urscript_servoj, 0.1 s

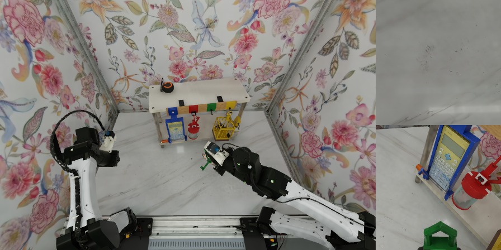R joints 54 55 54 -21 12 -16, 224 -53 299, 70 61 -37, 72 -62 33, 22. L joints 22 67 73 -75 11 22, 231 368 223, 40 -4 -92, -3 -100 2, 30. Camera -110 31 878, 64 1 -77, 0 -100 -1
servoj([0.9436, 0.9522, 0.9375, -0.3689, 0.2158, -0.2777]) # right
rq_move(196) # right
servoj([0.3823, 1.1664, 1.2683, -1.3099, 0.1840, 0.3779]) # left
rq_move(174) # left

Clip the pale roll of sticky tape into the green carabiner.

servoj([0.8629, 1.0373, 1.0083, -0.3504, 0.3102, -0.1148]) # right
rq_move(255) # right
servoj([0.3827, 1.1796, 1.2715, -1.2922, 0.1580, 0.3617]) # left
rq_move(171) # left
